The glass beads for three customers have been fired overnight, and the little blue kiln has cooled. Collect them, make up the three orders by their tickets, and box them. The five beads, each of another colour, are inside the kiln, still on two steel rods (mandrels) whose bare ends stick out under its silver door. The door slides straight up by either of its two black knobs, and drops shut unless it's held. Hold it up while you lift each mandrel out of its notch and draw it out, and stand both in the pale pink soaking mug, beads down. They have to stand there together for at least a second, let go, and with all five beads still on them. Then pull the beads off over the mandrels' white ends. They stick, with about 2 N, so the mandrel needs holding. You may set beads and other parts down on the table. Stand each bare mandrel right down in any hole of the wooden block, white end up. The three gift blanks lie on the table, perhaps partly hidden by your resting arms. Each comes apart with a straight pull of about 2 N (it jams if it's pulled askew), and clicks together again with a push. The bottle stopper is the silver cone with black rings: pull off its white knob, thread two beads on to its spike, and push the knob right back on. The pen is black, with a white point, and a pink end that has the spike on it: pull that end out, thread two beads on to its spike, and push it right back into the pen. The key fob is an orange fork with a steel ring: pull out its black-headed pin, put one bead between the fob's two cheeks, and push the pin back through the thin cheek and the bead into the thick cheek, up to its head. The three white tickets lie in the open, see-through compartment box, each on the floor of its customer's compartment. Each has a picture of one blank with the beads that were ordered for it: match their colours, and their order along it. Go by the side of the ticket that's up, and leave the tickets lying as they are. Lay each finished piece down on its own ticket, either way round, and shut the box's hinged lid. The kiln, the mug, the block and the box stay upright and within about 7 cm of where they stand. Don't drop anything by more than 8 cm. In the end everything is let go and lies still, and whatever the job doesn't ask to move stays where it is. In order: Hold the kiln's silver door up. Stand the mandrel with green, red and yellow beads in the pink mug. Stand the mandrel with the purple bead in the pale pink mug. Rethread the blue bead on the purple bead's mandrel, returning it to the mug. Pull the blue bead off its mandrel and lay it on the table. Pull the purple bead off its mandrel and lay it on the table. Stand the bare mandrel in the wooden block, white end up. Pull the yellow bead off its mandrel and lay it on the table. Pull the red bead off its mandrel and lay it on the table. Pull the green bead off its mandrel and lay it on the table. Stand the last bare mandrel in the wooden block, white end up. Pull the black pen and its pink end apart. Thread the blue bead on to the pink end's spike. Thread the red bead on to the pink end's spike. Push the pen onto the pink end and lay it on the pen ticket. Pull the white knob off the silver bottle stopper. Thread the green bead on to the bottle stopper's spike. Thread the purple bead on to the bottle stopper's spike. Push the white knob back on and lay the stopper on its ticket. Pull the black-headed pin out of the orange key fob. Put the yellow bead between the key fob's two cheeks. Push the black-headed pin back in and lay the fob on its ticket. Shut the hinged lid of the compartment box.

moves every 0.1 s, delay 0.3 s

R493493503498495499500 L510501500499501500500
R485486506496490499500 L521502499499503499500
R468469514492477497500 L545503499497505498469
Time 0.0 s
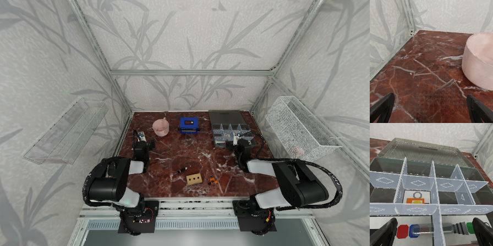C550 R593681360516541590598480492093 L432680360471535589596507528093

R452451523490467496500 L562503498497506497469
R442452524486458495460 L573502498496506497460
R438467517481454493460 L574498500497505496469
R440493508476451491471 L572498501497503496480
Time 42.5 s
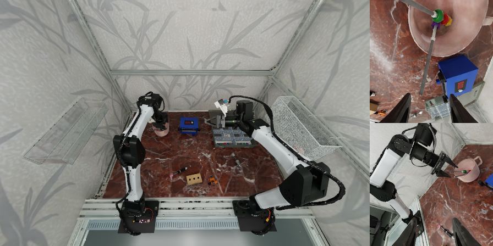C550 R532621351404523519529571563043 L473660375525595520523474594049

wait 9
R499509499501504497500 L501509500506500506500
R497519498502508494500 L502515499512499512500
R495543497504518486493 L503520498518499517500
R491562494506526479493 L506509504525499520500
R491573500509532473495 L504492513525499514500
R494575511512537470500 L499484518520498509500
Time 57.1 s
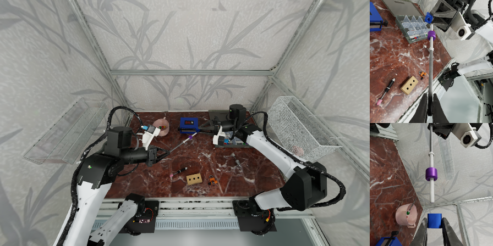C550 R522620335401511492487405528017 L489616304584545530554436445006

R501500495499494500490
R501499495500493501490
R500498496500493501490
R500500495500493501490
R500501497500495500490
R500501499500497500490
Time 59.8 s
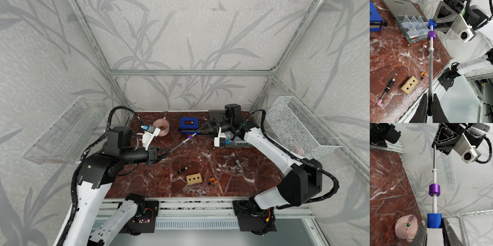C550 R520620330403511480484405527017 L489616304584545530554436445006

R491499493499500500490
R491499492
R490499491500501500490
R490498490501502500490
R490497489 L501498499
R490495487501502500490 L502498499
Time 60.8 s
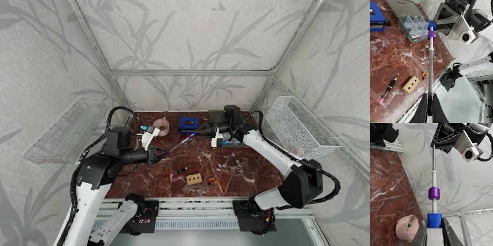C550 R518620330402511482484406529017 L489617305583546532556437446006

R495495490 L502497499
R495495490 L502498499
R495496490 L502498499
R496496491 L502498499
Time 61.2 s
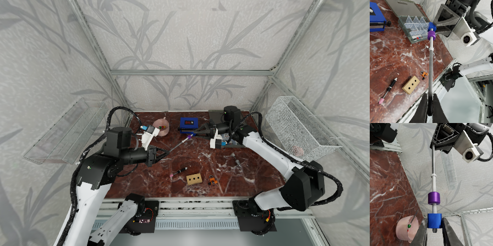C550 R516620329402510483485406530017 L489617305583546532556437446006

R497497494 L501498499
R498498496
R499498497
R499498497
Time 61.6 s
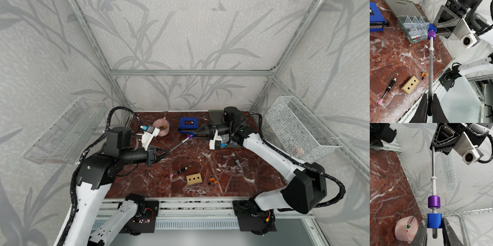C550 R516619327402510484485405529017 L489616304583546531555437446006

R499499498501499500508
R500499498
R500499499501499500514
R501499500501499500512
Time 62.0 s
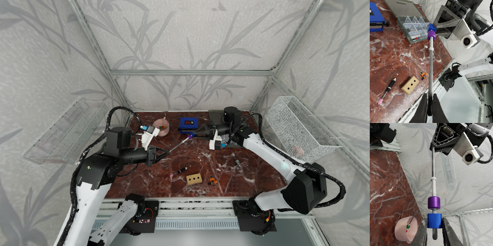C550 R516619327402510484485405528017 L489616304583545531555437446005

R503500503501500500522
R507501510501503500515 L498502503501498502495
R515502519501503500508 L497503504501497503495
R522504528500503500500 L497503504501497503495
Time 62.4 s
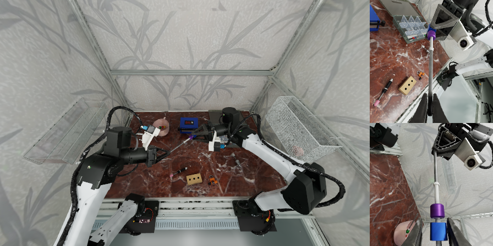C550 R514619325403510480485405528035 L490615304586543529551435444006

R526505535497504499500 L497503504500497503495
R527509538494504498500 L497503504500497502495
R523511533484506497500 L498502502
R521511528476507497500 L498501501
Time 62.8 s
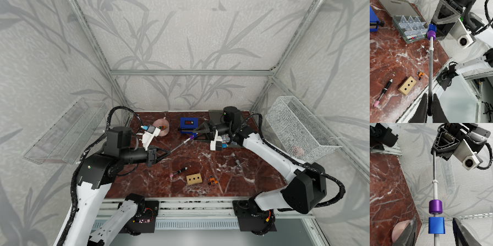C550 R518618330402509481486404526043 L490615304585544530553436444006

R519508524466509497500
R517508524458511497500
R517508524453513497500
R516503524451514497500
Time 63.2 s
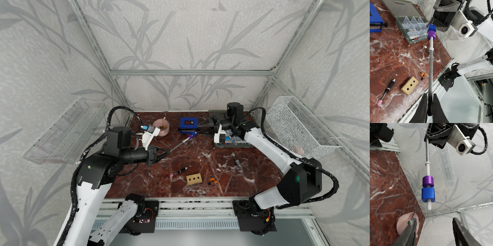C550 R522618335401507484487411544043 L489616305584545531554437445006

R516499524452516498500 L499501506497497500495
R517497524452517497500 L498501511495493500495
R517498524451518497500 L496501526489483500495
R517500525451519497500 L493500540485475501495
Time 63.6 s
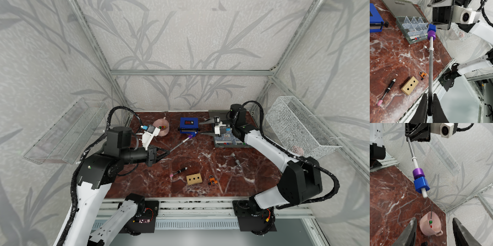C550 R524620338401505489489436576043 L489616305584545531554437445006

R516504525450519496500 L491500551482468501495
R516507525450519496500 L489499557481463501495
R516509525449519496500 L487501559480460501495
R516508524449519496500 L485501558480458501495
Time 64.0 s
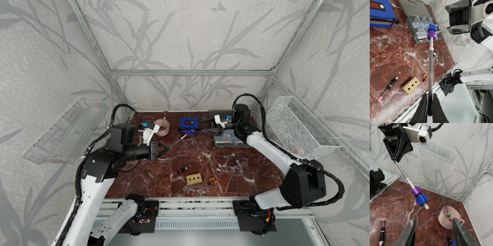C550 R526618341400505499498480598043 L488619316574554539566431471006

R516505523450519496500 L484503559481458501495
R516502522451519496500 L483508558480457501495
R517502521453519496500 L482513556479457501495
R517505520453519496500 L482516553478457501495
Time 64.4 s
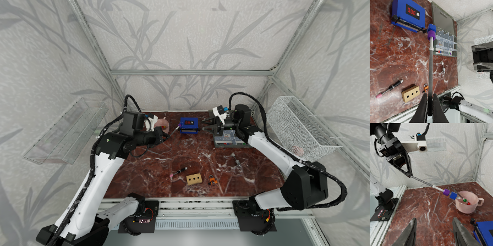C550 R527620344401510506508522597043 L486622332558565549572431508006

R518506520462517496500 L481519550477457502495
R518506520470514496500 L481522547476457502495
R516505519481511497500 L480525543476458503495
R514506517488509497500 L479529538476460503495
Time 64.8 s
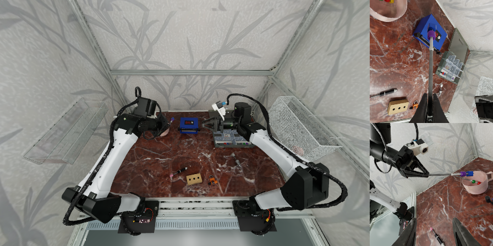C550 R528620346402518512521562575043 L483628354534579552559439553006

R512509517493508497500 L480525524480467504495
R512508517496507497500 L481520511483474504495
R511506517498506498500 L482512497488482504495
R511506517498506498500 L484505491492488503495
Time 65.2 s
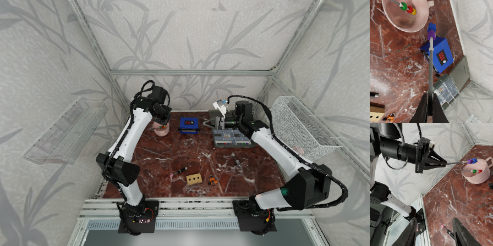C550 R529620346403520513524570567043 L482635370519587545539451578006

R509505514499505498500 L485503489494492503495
R506504509500503498500 L487502491495494503495
R502501504 L488501492496496504495
L488501493496496504495
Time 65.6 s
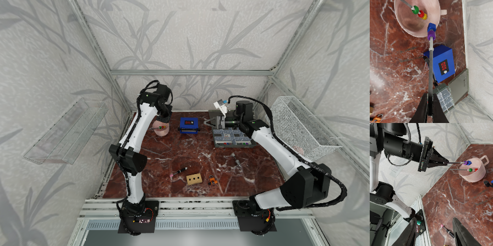C550 R532621350404522517528572564043 L481637371514590540530457585006

L490502495497497503495
L493504497497498502495
L496505498
L499504499
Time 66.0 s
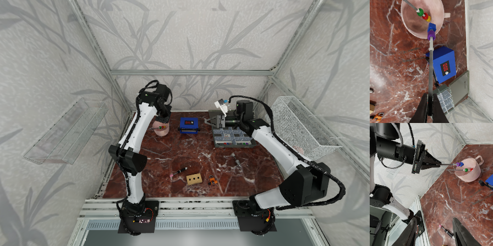C550 R532621351404523518529571564043 L479636369511591539528459587006

L501502500
hold
hold
hold
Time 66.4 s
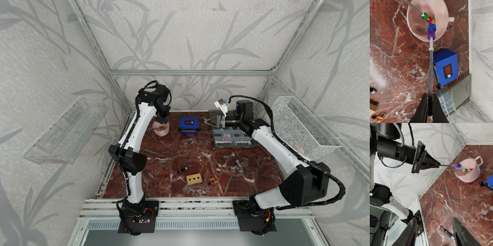C550 R532621351404523518529571564043 L478637369510592538528461588006

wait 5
L497513505497500498495
L492524510494500495495
L489534514491501493495
L488537516491502491495
L494534513493503491495
L500528509495504491495
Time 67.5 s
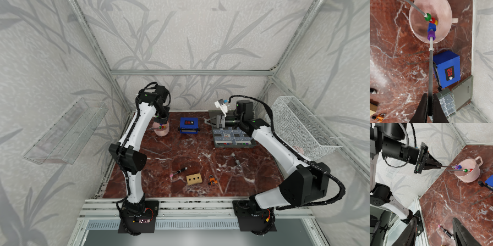C550 R532621351404523518529571564043 L474643371510594533525466591006

L504519506498504492495
L506515505500503494495
L506513503501503496495
L505510502501502497495
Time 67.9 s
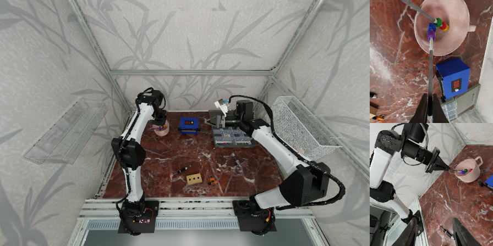C550 R532621351404523518529571564043 L471654374516596525523472593006

L505505502502502497495
L504501502503502497495
L504500501503502497495
L503499500503502497495
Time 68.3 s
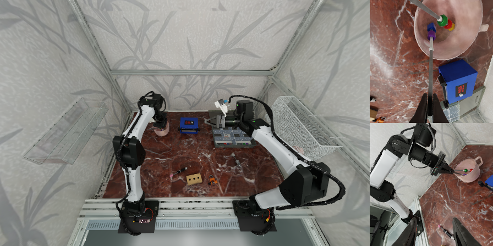C550 R532621351404523518529571564043 L471661374517596522523474594006

L503500498502502497495
L503500497501502498495
L503499497
L503499496
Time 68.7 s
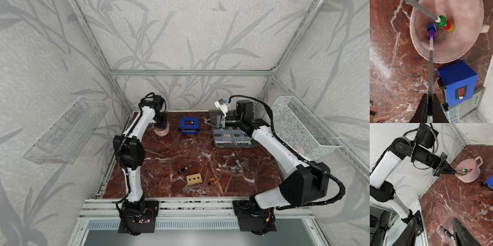C550 R532621351404523518529571564043 L472663375517595525523472593006

L503499495
L503499495
L503499495
L503498495
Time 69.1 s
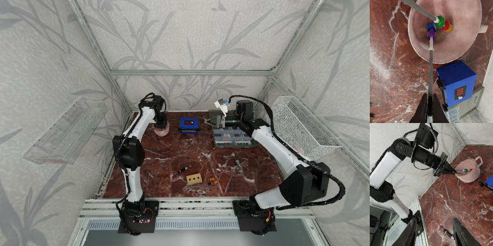C550 R532621351404523518529571564043 L472663376518595526524471593006

L503498495
L503499495
L503498496
L503498496
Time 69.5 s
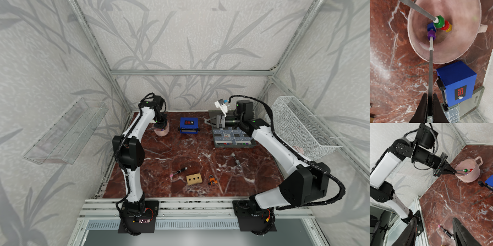C550 R532621351404523518529571564043 L472663376518595526524471592006

L503498496
L503498496
L503499496
L502499497
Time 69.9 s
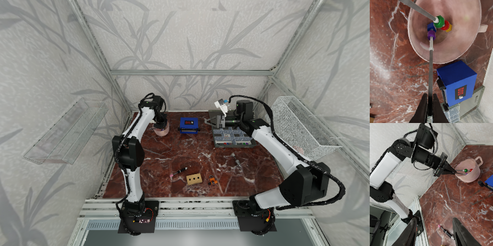C550 R532621351404523518529571564043 L471663376518595526525470592006

L500500498
hold
hold
hold
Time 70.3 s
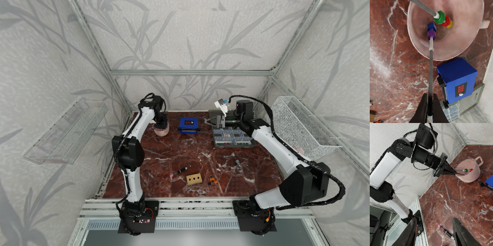C550 R532621351404523518529571564043 L473663375521595525525470592006

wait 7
L499499501501499500514
L499499501501499500512
L499499501501499500526
L500498504502500500516
L500498504502500500525
L500498504502500500517
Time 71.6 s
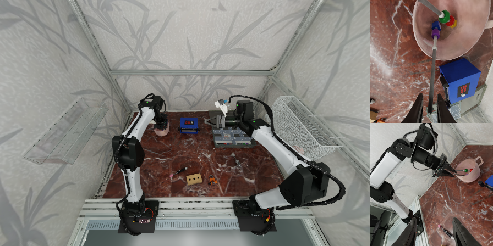C550 R532621351404523518529571564043 L472663374520595523524473593024

L500498504502500500509
L500498504
L500498503
L500498502
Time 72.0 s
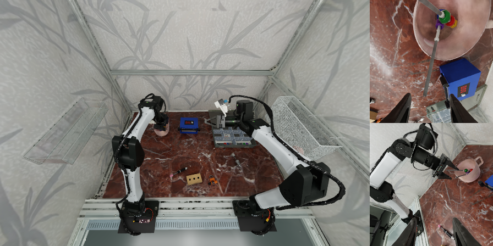C550 R532621351404523518529571564043 L472663374520595523524473593049

L500499502
hold
hold
hold
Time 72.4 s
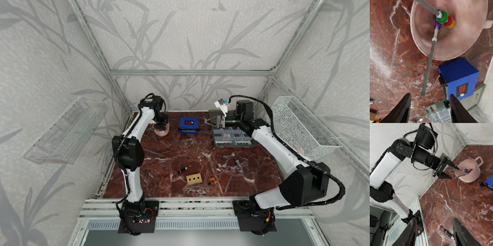C550 R532621351404523518529571564043 L472663374520595524524471593049

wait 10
L501506500507500506500
L502513501513499512500
L502520500518498517500
L504518506522498519500
L501509513519497514500
L496501516514497508500
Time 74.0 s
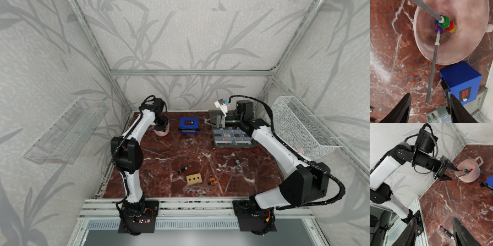C550 R532621351404523518529571564043 L473668371510594532529467590049

L494496516510497504500
L493498509506497502500
L493501503503498502500
L494502501
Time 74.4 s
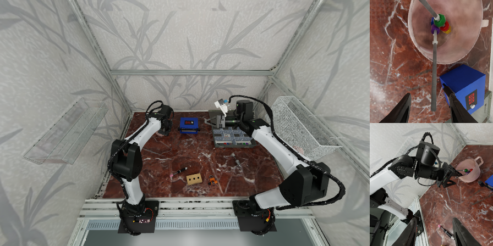C550 R532621351404523518529571564043 L475669374502590543531458585049

L495501500
L497500501
L497500500
hold
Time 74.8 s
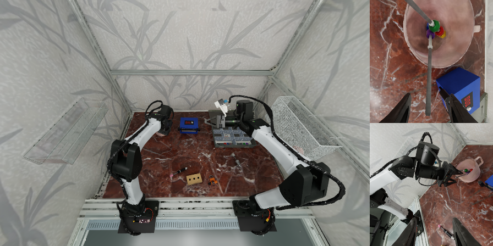C550 R532621351404523518529571564043 L474670374500589545531457585049

hold
hold
hold
hold
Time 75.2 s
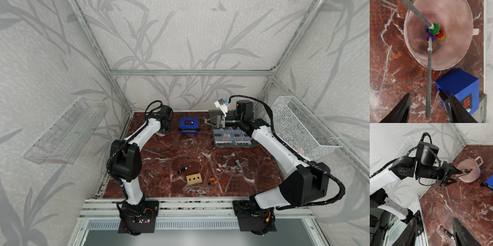C550 R532621351404523518529571564043 L473670375500589546531457585049

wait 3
L501501499499500500460
L501501499499500500460
L501501499499500500470
L501500499499500500491
L501500500500500500495
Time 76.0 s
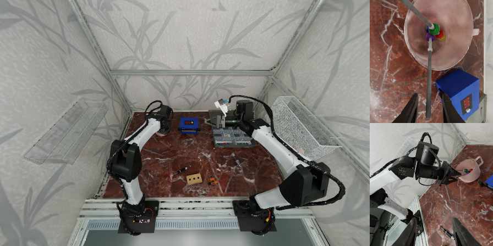C550 R532621351404523518529571564043 L473670374500589545531457585007

L501500500500500500495
L501500500500500500495
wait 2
L501496501496500496495
L501491501492501493495
L501487503489501490495
L501490504487501488495
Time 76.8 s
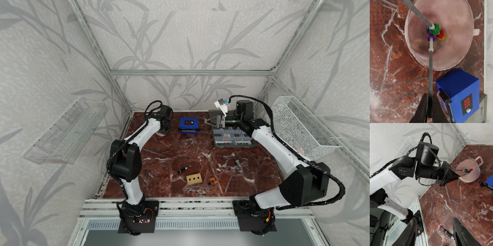C550 R532621351404523518529571564043 L473668374501590544530458585005

L502494502485501487495
L505496499484502487495
L506494496485502487495
L508493494486503488495
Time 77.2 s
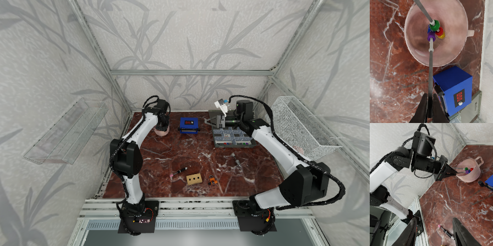C550 R532621351404523518529571564043 L472663376508593537526462589006

L509488492489503491495
L509485490492502495495
L509483487496502500495
L509481487499501503495
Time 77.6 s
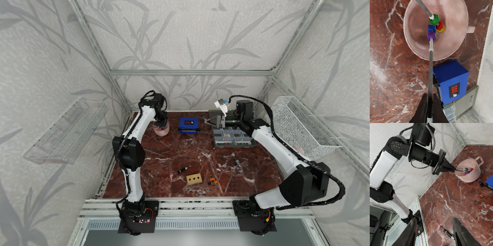C550 R532621351404523518529571564043 L473657377517594529522468592006

L508482489504501507495
L509478491509501510495
L507477492513500513495
L504474494516499514495
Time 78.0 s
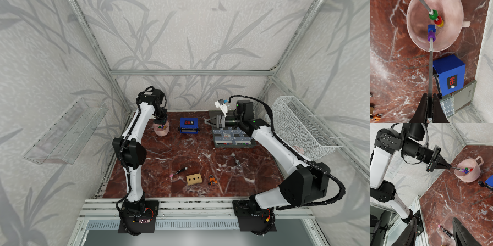C550 R532621351404523518529571564043 L475650374515595529525469592006

L503478497519498514495
L503483500519497514495
L503487502520497514495
L505486504521497514495
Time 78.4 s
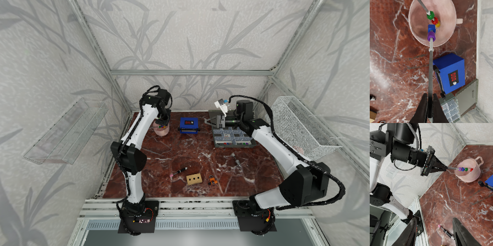C550 R532621351404523518529571564043 L477645370504592538530462588006

L509489497525503513495
L513491489529509512495
L516491486533518511495
L519484492538525509495
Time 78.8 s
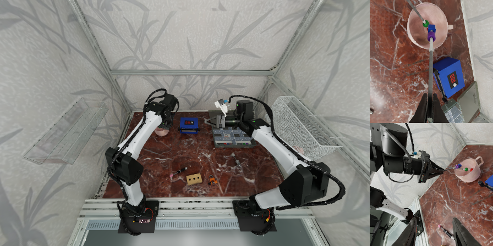C550 R532621351404523518529571564043 L480644366492586551538455581006

L520480500542529508495
L522478504543531508495
L524475506544533508495
L527471505544534508495
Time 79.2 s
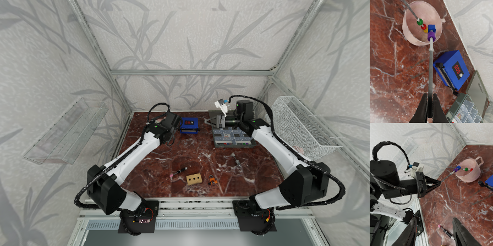C550 R532621351404523518529571564043 L483649354499571571559444557006

L529468503544536507495
L530465500545538507495
L529463498546539506495
L526461496547539506495
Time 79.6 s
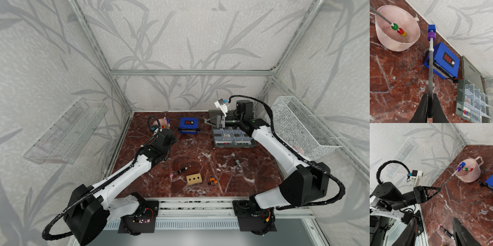C550 R532621351404523518529571564043 L486653350518548586577439517006

L527458493548540506495
L528457489549542507495
L528460486549543508495
L526464481548543509495
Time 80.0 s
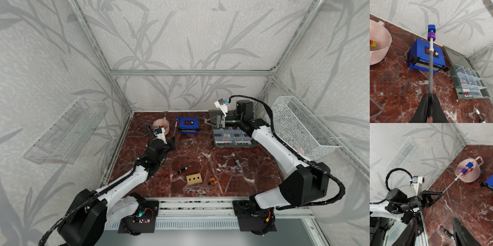C550 R532621351404523518529571564043 L489655349545526586580446474006

L525466477548543509495
L523467473548542508495
L520471474543536507495
L516471476537529505495
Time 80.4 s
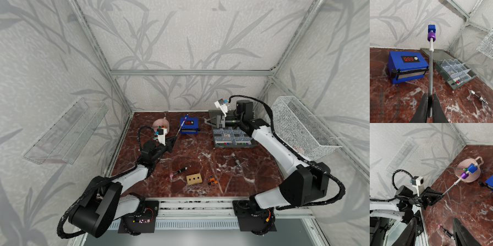C550 R532621351404523518529571564043 L494653348575504566564468430006

L512469482530520503495
L508472487524513501495
L505479492518508500495
L502485496514505500495
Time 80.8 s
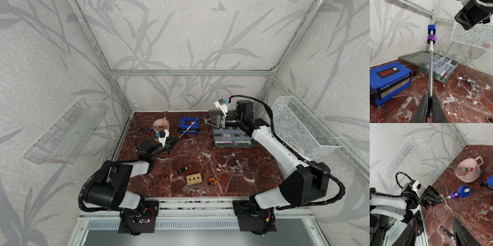C550 R532621351404523518529571564043 L498650343589495545545488411006

L501487498511503500495
L501488499510503500495
L501489500509502500495
L500492500507501500495
